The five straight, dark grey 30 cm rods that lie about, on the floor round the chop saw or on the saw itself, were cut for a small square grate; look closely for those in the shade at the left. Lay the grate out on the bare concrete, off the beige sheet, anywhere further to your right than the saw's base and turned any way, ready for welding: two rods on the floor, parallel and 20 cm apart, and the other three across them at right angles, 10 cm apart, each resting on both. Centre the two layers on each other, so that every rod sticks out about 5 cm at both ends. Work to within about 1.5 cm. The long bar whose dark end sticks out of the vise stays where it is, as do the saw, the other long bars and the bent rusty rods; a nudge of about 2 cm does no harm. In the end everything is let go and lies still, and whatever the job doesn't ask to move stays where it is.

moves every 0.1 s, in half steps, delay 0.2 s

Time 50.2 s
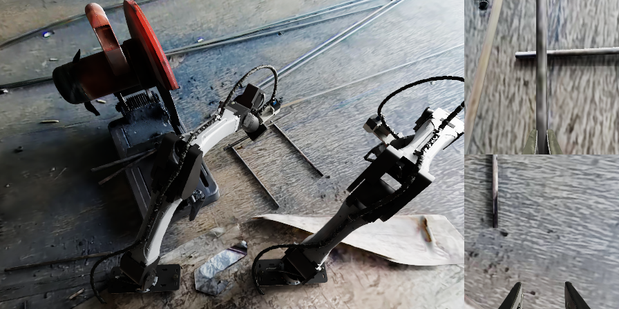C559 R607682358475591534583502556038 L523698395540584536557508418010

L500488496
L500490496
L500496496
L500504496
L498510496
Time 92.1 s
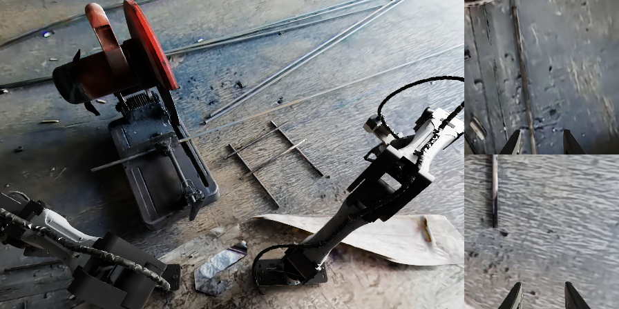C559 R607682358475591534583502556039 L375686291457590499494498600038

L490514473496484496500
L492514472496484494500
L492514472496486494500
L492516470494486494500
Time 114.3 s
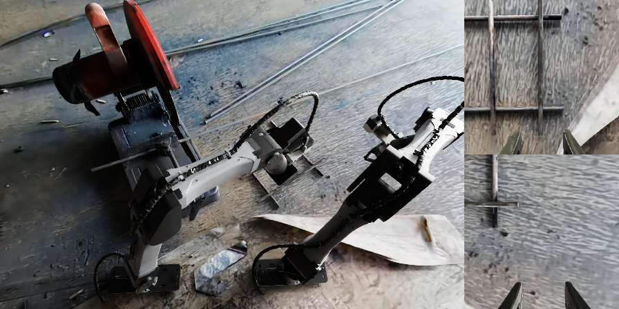C559 R607682358475591534583502556039 L535677341534591522557499418038

L502496502
L502496502
L502496502
L502498502
L502498502
L502498502
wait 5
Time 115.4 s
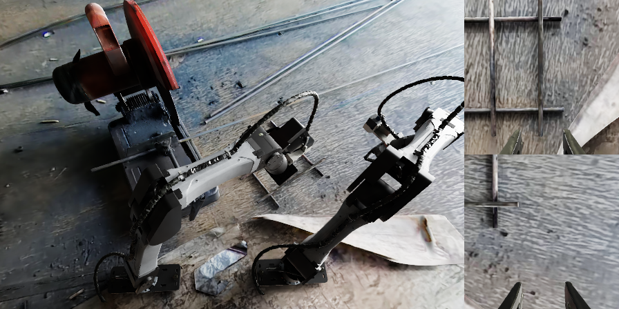C559 R607682358475591534583502556039 L536677341535591523557499418038

hold
hold
hold
hold
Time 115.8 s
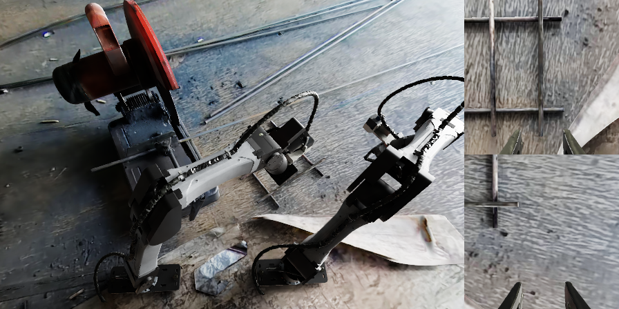C559 R607682358475591534583502556039 L536677341535591523557499418038

hold
hold
hold
hold
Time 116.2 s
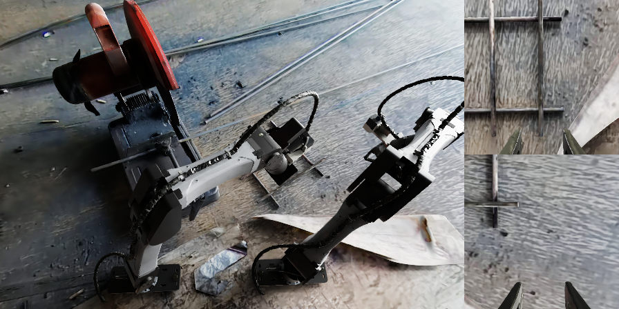C559 R607682358475591534583502556039 L536677341535591523557499418038

hold
hold
hold
hold
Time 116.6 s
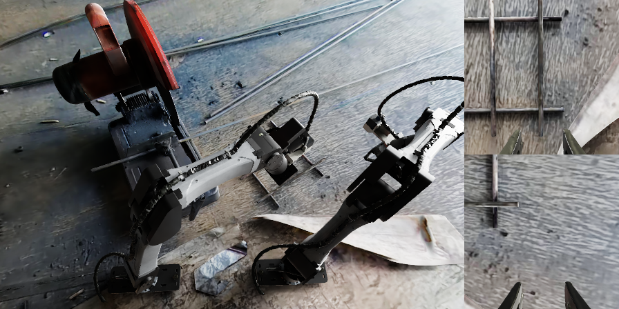C559 R607682358475591534583502556039 L536677341535591523557499418038

done
